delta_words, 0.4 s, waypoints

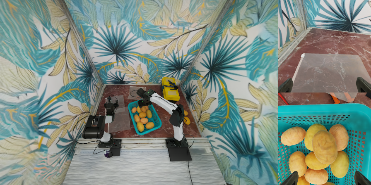R 61 742 425, -7 98 20, 94 0 34, 81. L -294 786 489, -26 30 92, 96 1 27, 93. Camera 905, 1 78 62, 100 -2 0

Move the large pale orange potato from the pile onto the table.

R left 8 down 86 away 10 ccw 13 open 1 L right 0
